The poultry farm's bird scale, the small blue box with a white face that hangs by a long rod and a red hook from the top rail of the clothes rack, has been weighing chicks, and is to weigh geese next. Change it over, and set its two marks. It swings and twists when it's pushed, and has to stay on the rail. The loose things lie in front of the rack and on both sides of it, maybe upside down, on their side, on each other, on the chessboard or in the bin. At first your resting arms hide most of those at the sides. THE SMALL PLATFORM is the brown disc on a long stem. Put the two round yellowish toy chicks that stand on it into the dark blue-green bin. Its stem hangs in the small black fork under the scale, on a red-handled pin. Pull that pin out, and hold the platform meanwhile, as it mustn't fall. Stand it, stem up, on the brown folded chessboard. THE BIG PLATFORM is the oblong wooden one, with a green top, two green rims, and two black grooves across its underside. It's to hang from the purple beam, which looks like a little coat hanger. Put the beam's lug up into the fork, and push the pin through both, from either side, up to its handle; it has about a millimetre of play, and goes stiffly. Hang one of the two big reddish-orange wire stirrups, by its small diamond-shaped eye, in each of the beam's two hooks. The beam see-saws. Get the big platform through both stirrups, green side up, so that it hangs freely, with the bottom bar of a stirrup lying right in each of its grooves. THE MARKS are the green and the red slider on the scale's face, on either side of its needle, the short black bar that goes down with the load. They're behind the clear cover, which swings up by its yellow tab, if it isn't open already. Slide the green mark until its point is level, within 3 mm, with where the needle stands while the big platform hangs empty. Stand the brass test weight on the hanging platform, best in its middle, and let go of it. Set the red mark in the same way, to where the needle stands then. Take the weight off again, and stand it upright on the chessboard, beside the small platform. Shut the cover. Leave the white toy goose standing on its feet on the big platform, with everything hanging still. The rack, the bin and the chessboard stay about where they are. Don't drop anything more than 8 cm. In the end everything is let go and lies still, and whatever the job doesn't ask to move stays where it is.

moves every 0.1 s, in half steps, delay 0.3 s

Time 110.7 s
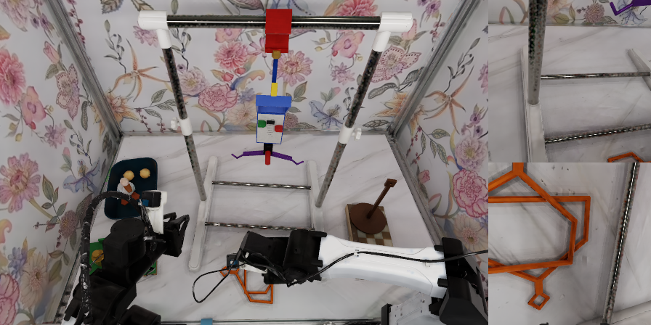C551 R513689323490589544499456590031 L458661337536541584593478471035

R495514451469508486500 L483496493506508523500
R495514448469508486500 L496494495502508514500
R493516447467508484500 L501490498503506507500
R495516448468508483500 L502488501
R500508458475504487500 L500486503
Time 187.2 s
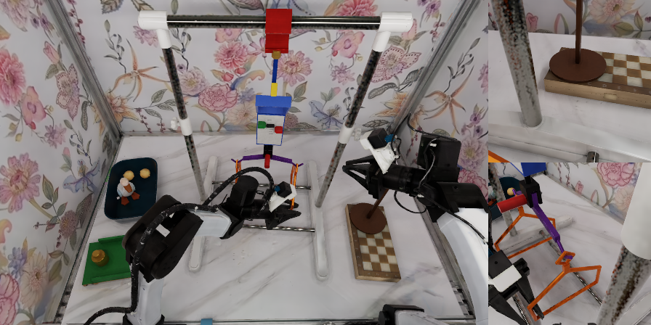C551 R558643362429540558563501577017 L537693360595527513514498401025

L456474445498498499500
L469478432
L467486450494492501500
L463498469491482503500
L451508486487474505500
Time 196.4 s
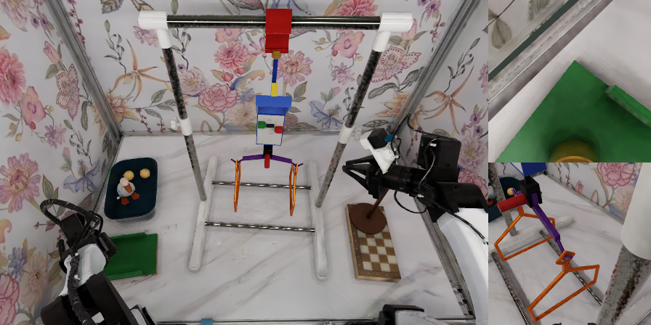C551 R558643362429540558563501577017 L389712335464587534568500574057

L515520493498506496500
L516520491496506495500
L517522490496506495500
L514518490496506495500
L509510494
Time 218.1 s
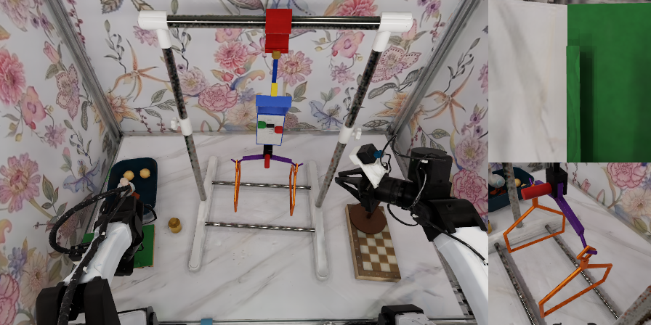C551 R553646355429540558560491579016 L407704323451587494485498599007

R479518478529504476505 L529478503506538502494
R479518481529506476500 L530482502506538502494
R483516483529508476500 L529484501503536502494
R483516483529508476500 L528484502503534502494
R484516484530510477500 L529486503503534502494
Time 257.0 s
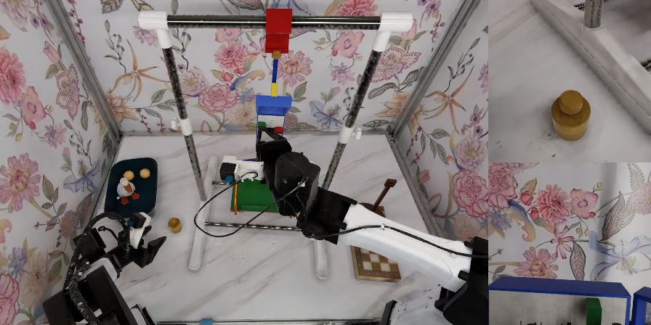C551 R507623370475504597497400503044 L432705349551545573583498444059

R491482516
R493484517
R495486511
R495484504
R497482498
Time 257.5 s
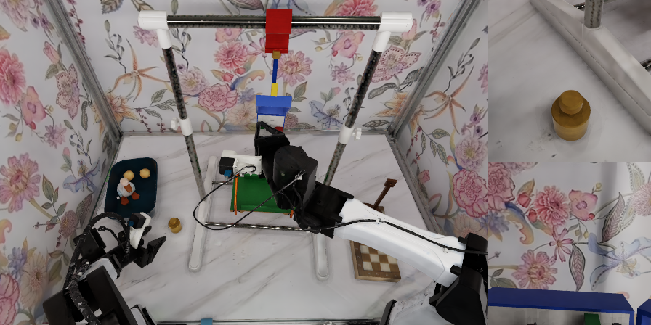C551 R506623373475503597497400503044 L432705349551545573583498444059

R498482499
R498484499
R498482499
R498484499
R498488499
R498496499
hold
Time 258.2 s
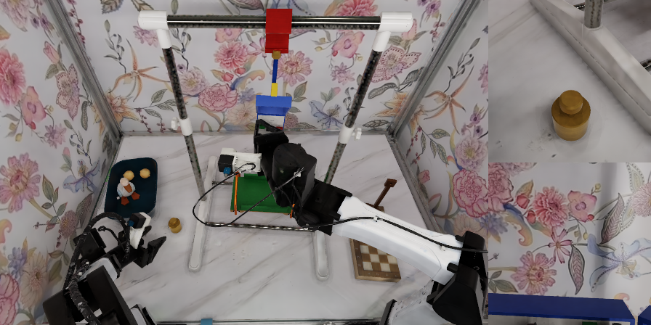C551 R506622374475503597498400503044 L432705349551545573583498444059

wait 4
R500514500
R499522502
R499524502
R499532502
R500534500
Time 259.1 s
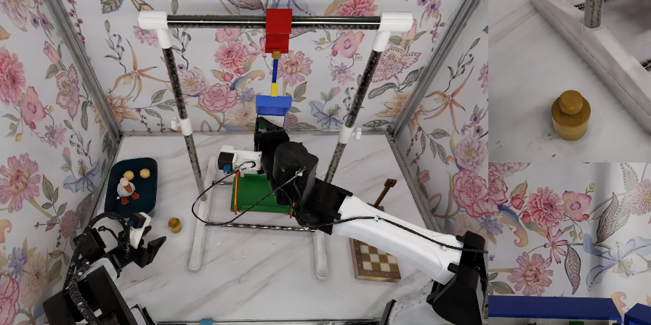C551 R506620374474501597500400501044 L432705349551545573583498444059

R500536500
R500534500
R500528500
R500526500
R501526498
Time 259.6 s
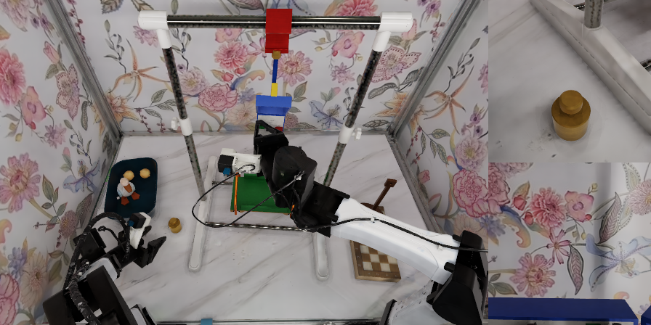C551 R505623375474501597500400501044 L432705349551545573583498444059

R501526498
R501524498
R501524498497500493500
R501524498497500493500
R501524498497500493500
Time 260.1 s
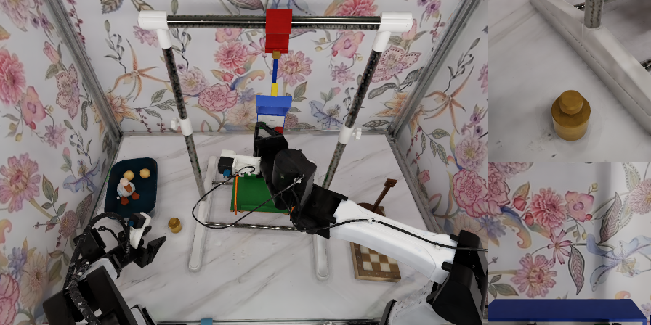C551 R505624375474499597502400500044 L432705349551545573583498444059

R501522498496500492500
R501518498497500493500
R501512498
R503510500
hold
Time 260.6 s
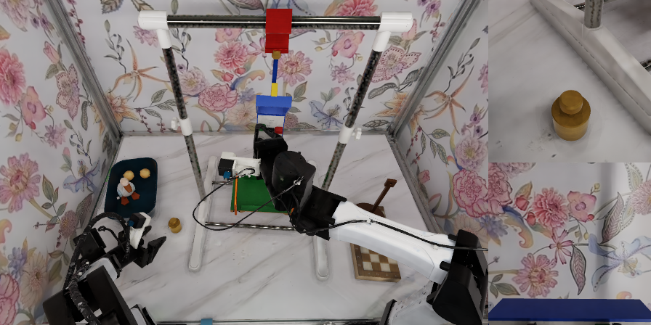C551 R505626375474500597501400500044 L432705349551545573583498444059

hold
hold
hold
R500498500500500500540
R500498500500500500540
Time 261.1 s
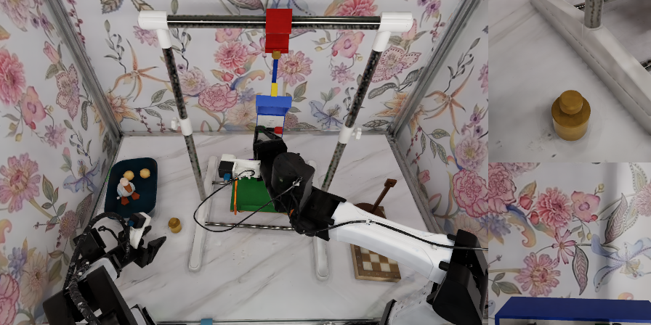C551 R505627375475501597499400500044 L432705349551545573583498444059

R500492500500500503528
R500488500502500504508
R500486500
R500486500
R500486500
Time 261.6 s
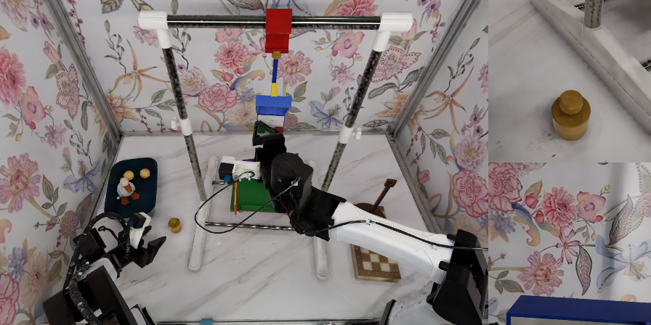C551 R505629375475503597496400502086 L432705349551545573583498444059

R500486500
R506486477
R512486455
R525486439502502504484
R532488437502502504484
R534494451500506503491
R530504467498506499500
R526508477497506498465
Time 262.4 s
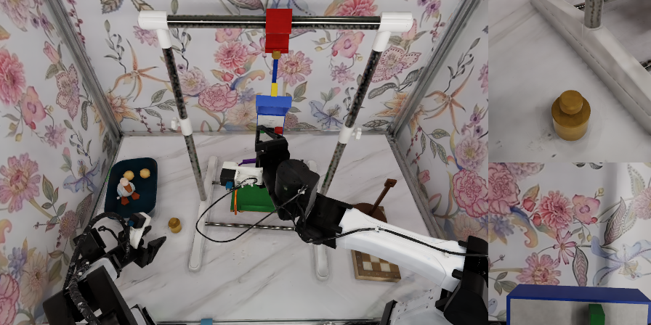C551 R506627370472502596498400501084 L432705349551545573583498444059

R524512483496506495465
R524512487496506495481
R522512489496504495500
R520514489496504495500
R520514489495504494500
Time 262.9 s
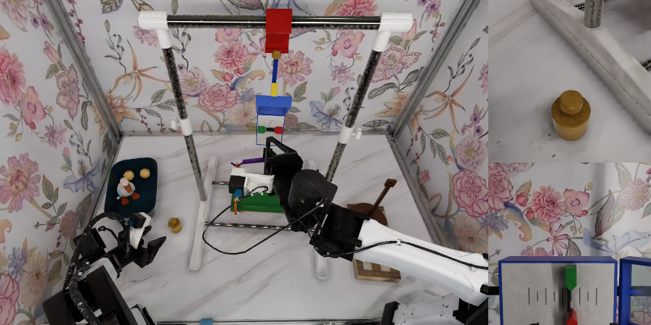C551 R511623362473499596501400499041 L432705349551545573583498444059

R518514488495504494500
R514516490496502495500
R510518492496502495500
R507520497496502495500
R503520500496502495500
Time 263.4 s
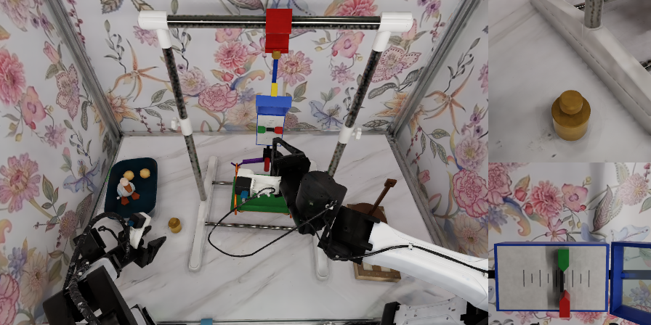C551 R514621360473499596501400499041 L432705349551545573583498444059

R503520500496502495500
R503520500496502495500
R503516500496502495500
R503508500
hold
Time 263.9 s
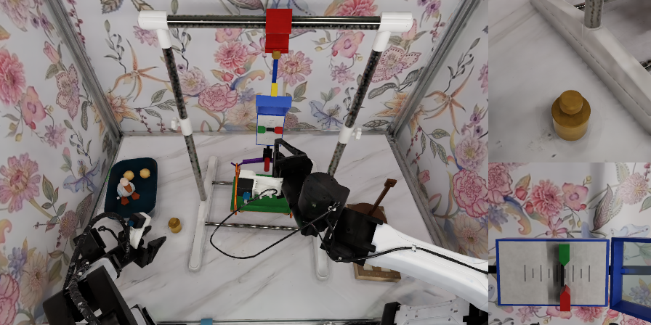C551 R515622359473500596500400500041 L432705349551545573583498444059

hold
hold
hold
L508512513
L519526525
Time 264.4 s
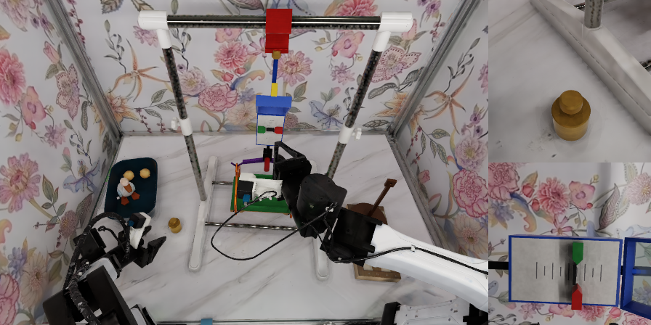C551 R515624359474502597497400501041 L432705349551545573583498444059

L529542542
L532550544
L523542548505494503500
L513526548508492506500
L508514545510492507500
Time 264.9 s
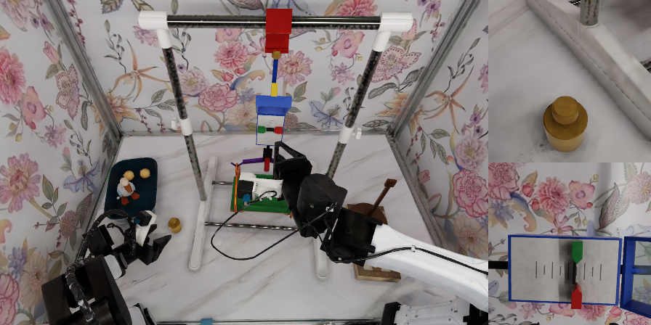C551 R516624359474502597498400501041 L436710352554546571581495442059

L505510538511494505500
L504508529509494504500
L503506524508494503500
L505502521508496503500
L506504519505496503500
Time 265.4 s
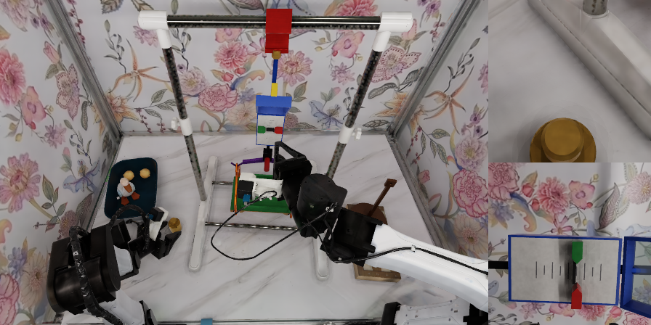C551 R516624359474502597498400501041 L440717359553547571582495442059

L507506517
L506506519
L503502517505498503500
L501500513506498502500
L499496509506498502500
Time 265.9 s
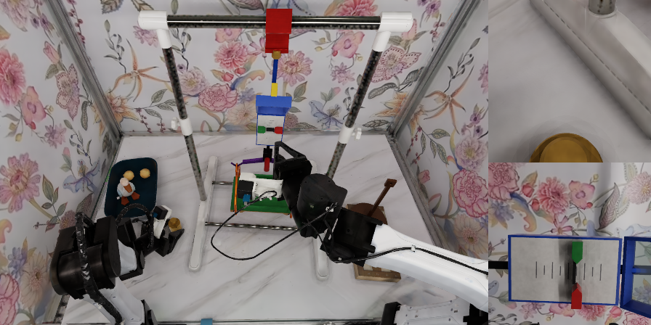C551 R516624359474502597498400501041 L442719362552547572582496443059

L501498506
L499498504
hold
hold
hold
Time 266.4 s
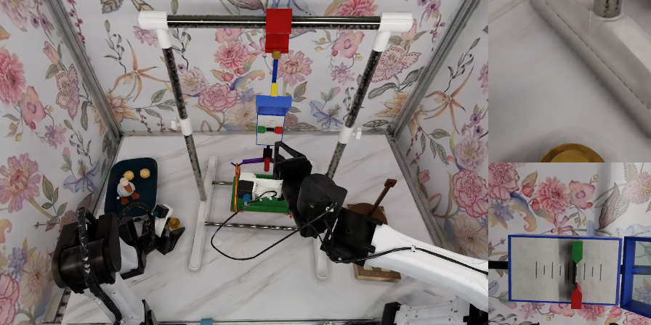C551 R516624359474502597498400501041 L442719363551546573583497444059

hold
L502502497
L502504497497500500460
L503504495497500500460
L501504496498500499460
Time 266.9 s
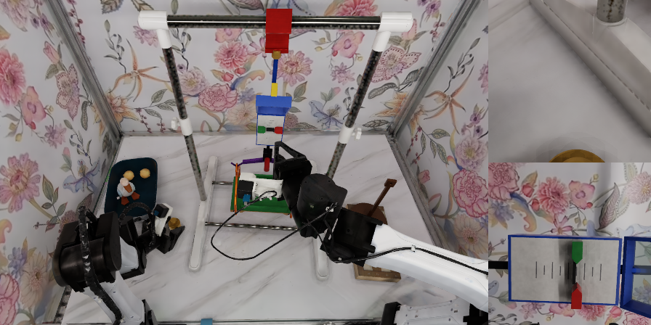C551 R516624359474502597498400501041 L442719364550545574583499444059

L501504496498500499463
L501504496498500499463
L501504496498500499463
L501504496
L501504496
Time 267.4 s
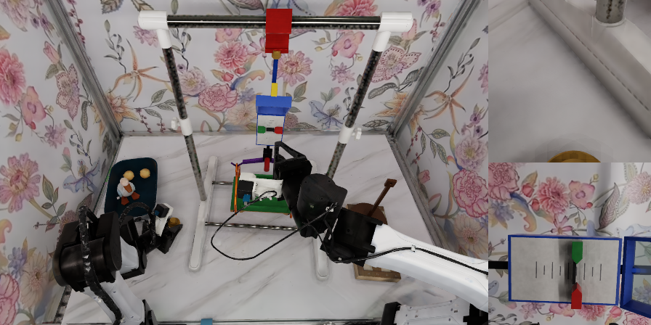C551 R516624359474502597498400501041 L442719364550545574583499444038

L501504496
L502504497
L502502497
L502502497
L502504497
L502502497
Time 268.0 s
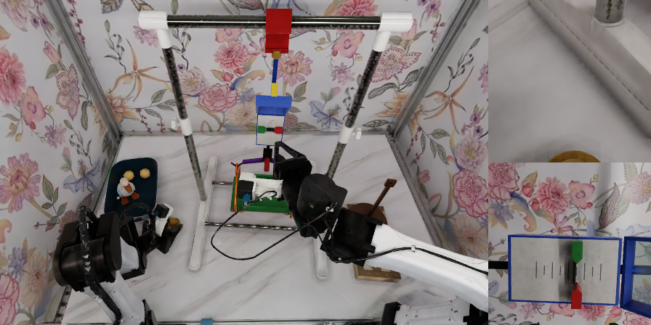C551 R516624359474502597498400501041 L442719364551545574583499444038

L502502497
L502504497
L502502497
L502502497
L501502496
L501502496
L502502497
L502502497
L502502497
L502502497
L502502497
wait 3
L501478498
L501454498
L500430500
L495406514508500503490
L498386528519500508490
L500374539524500512490
L521388536527498517490
L540406533530496521490
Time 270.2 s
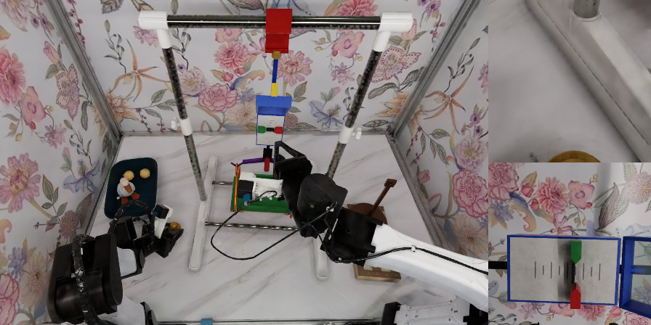C551 R516624359474502597498400501041 L444715358552551568583489445038

L552420527532492520490
L551428525533486518490
L545424529537482513490
L546414539540478509490
L547402545546474500490
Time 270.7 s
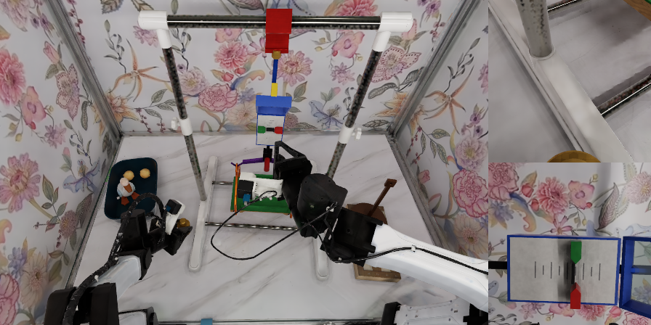C551 R516624359474502597498400501041 L453706355552554566580496441038

L550394547549472495490
L551384550552470488490
L553372557557468481490
L535368566558470477490
L517370570556472476490
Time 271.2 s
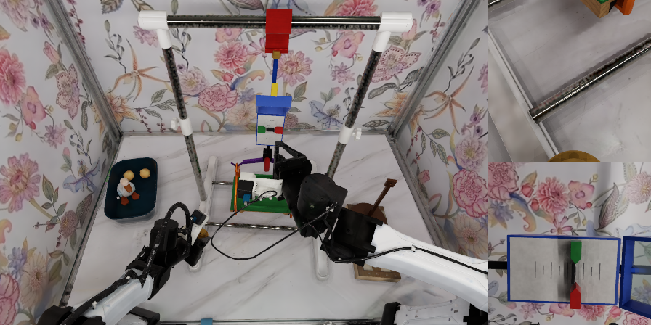C551 R516624359474502597498400501041 L467709348545561565580504441038

L526368567555470470490
L549366559557470467490
L551370553554478467490
L556364553555474460490
L533364562552472461490
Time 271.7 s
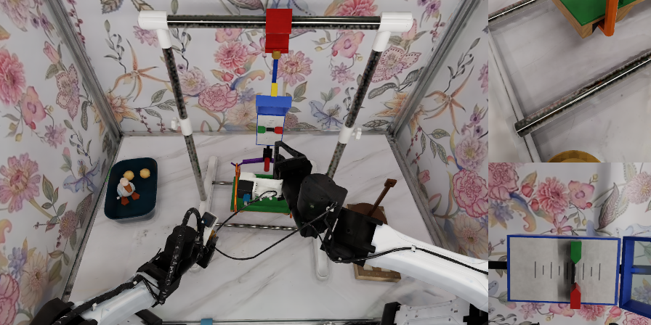C551 R516624359474501597498400501041 L473707347538558572585510448038

L527366560551474462490
L519368560548480463490
L517368560545482463490
L541366550547480460490
L563364546550476457490
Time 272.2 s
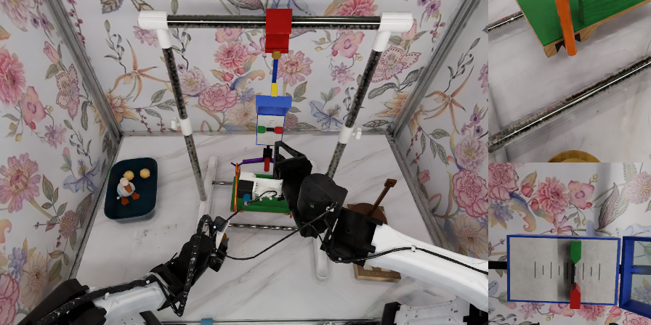C551 R516624359474501597498400501041 L480707347536553576586512451038

L561366545549478458490
L546368546545480456490
L543362550546474452490
L560364544549470451490
L560372539544476455490
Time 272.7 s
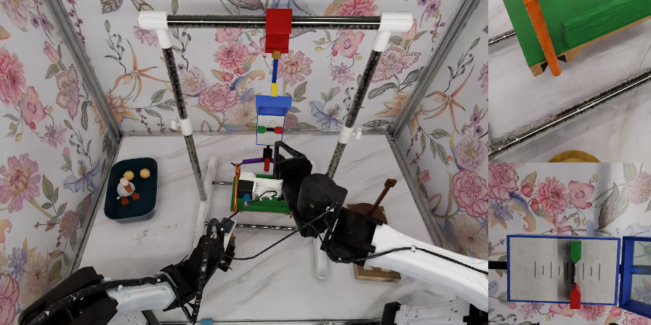C551 R516624359474501597498400501041 L485705347535548581588513454038

L564368537544474450490
L562362541545468449490
L572366540544462450490
L559376534540470453490
L548380533539468454490
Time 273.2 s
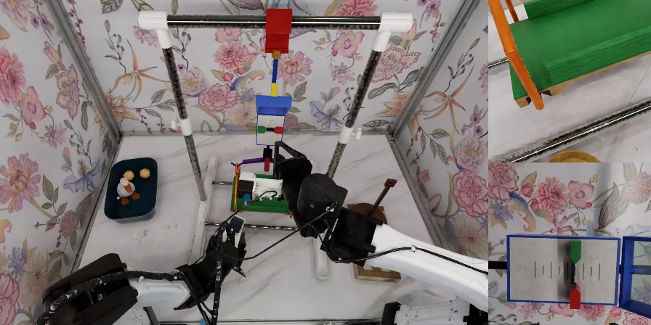C551 R516624359474501597498400501041 L492701349530539587592513463038

L534388531534468458490
L537396531532468461490
L536400522529474462490
L530406521528474463490
L522414520526476467490
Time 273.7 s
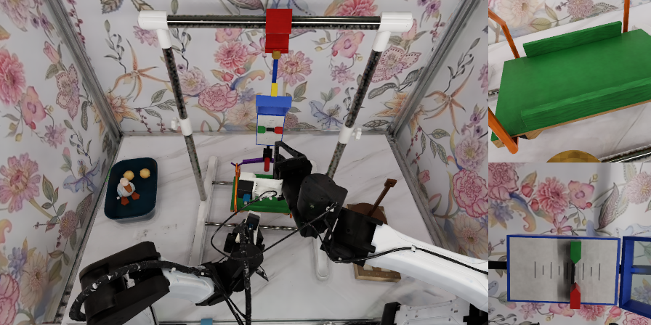C551 R516624359474501597498400501041 L502696351523528593595513473038

L522416520524476466490
L522416518523478467490
L523418516523480467490
L521424515522480469490
L515430513519482472490
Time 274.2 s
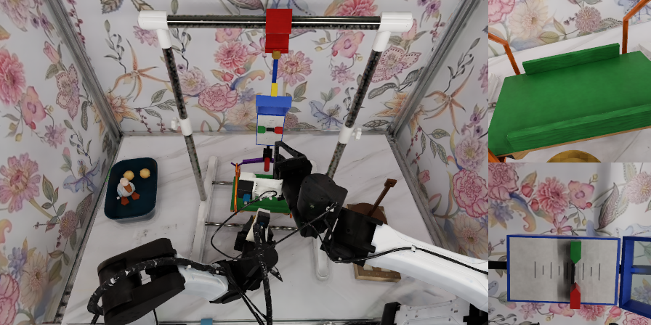C551 R516624359474501597498400501041 L507692353516523596597514481038

L511434512518484471490
L506432512518486471490
L508436510518488471490
L508438510517488473490
L508438510515490471490
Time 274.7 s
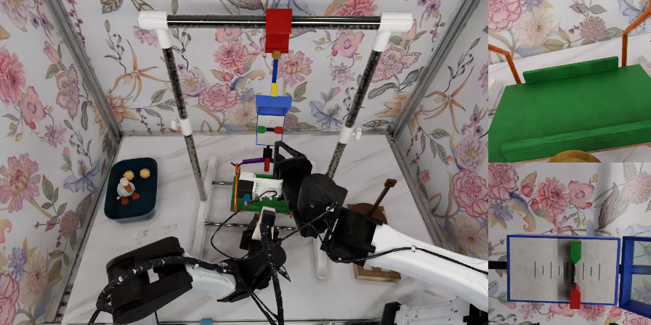C551 R516624359474501597498400501041 L510690354512519597598513485038

L509440508515490471490
L505450506513494475490
L503462502509496480490
L503474502507500483490
L504480501506502487490
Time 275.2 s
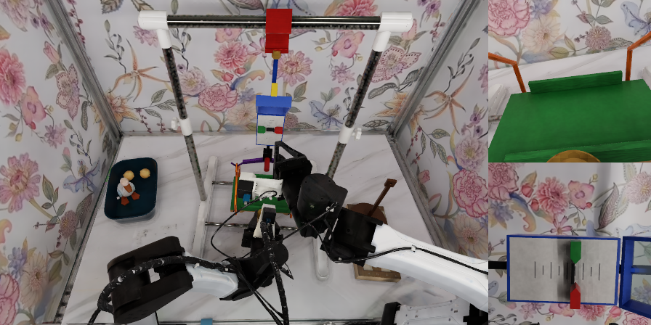C551 R516624359474501597498400501041 L510686355508515598599509490038

L504486501504502491490
L503492500
hold
hold
hold
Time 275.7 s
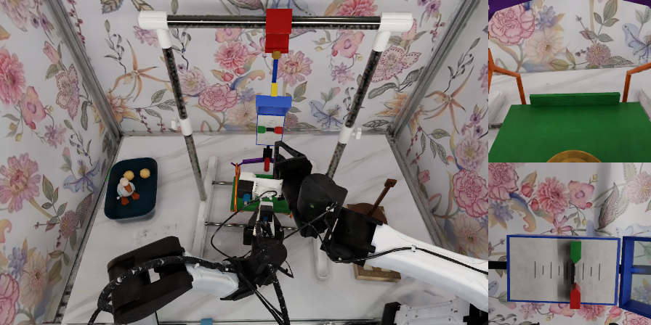C551 R516624359474501597498400501041 L511682355508510599600501492038

L508510513
L514518525499500502490
L519520540
L517522553
L510516558
L509512557
L512510552
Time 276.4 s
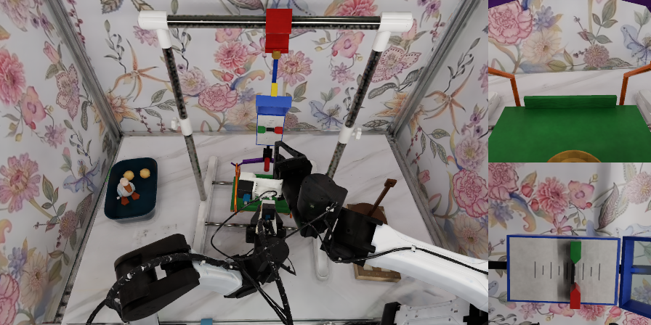C551 R516624359474501597498400501041 L512683358507510599600500492038

L515510549
L514512546498504503490
L514512546
L513510534
L510512521499506504490
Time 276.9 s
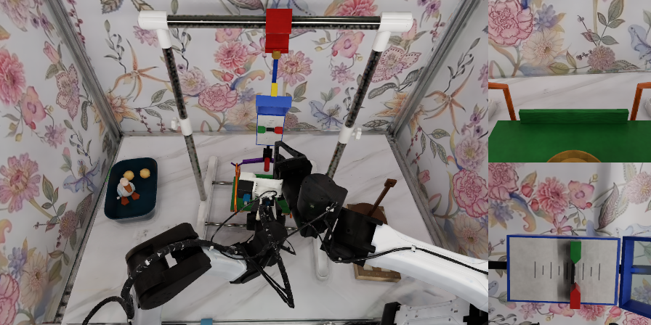C551 R516624359474501597498400501041 L512684367506510599600500494038

L508514510499506504490
L507514507498504503490
L504514508
L503514507
L503520509491502503490
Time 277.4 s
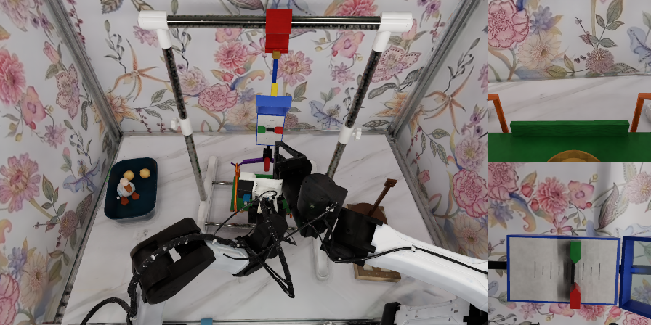C551 R516624359474501597498400501041 L514684372507510599600500493038

L502524511483502503490
L502530514472500502490
L501536516464500502490
L499536516457500502490
L494532515454500502490
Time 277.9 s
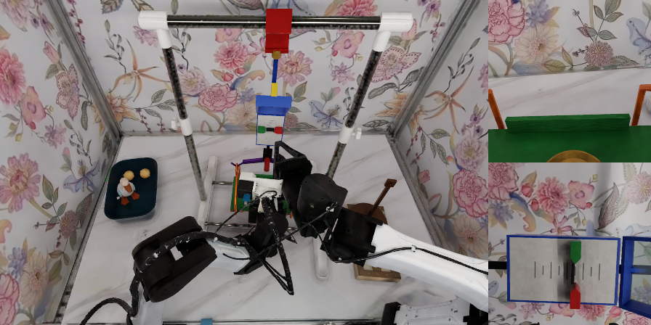C551 R516624359474501597498400501041 L514687374508514599600502492038

L492524511456498504490
L490518508460498501490
L490510498472498502490
L487506491482498502490
L486502488492496501490
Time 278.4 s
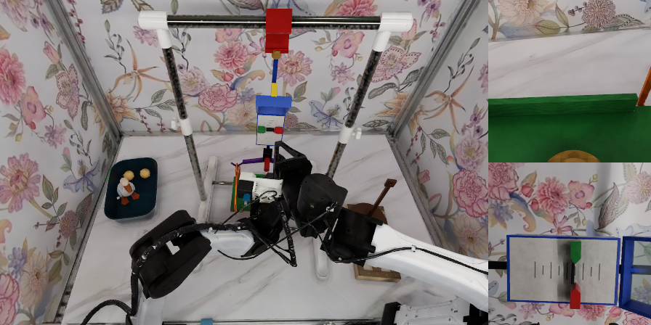C551 R516624359474501597498400501041 L516693378508535593600502491038

L489492492496496499490
L489496495
L491506496
L491504496
L491512496
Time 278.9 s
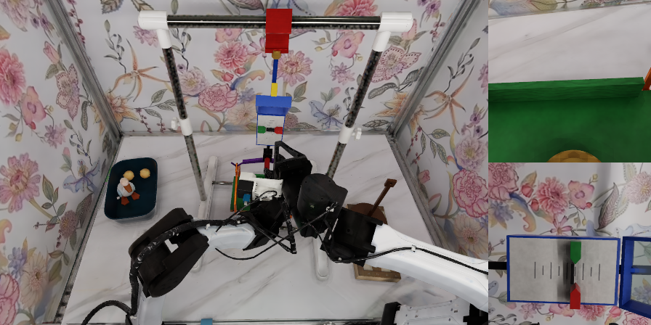C551 R516624359474501597498400501041 L515696379508546588599502490038

L491520496
L491526496
L491526496
L490532498
L491536496
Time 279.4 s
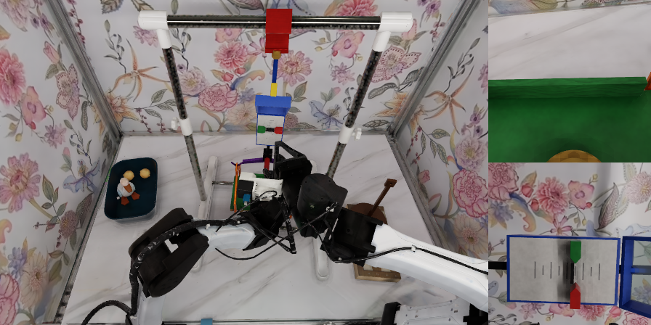C551 R516624359474501597498400501041 L515696378508546588600501490038

L489540495
L487542494498496503490
L487538494498496503490
L486536493497496505490
L486534493497496505490
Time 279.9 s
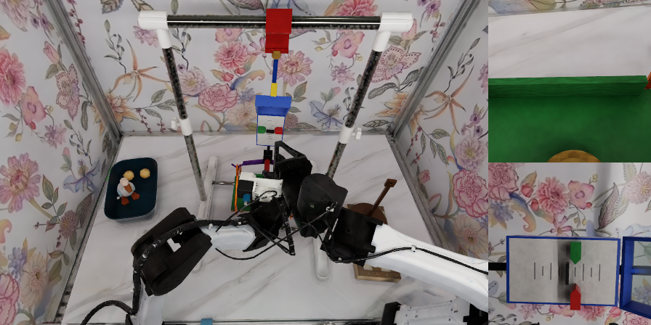C551 R516624359474501597498400501041 L516698379509545589600499490038

L484532491495496507490
L484534491495496507490
L484534491495496507490
L486532493497496508490
L487524494497496508490
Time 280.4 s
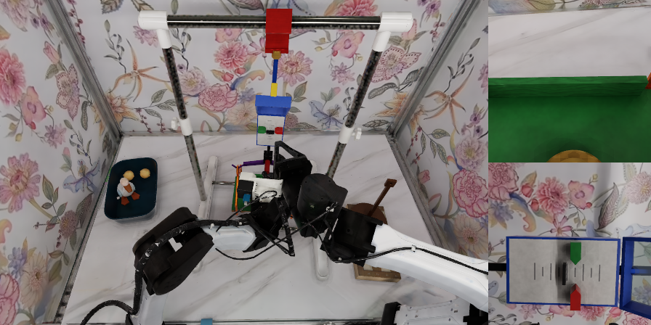C551 R516624359474501597498400501041 L516698379510544589600498490038

L491516496498498506490
L495512494
L496510495
L498508496
L500506497
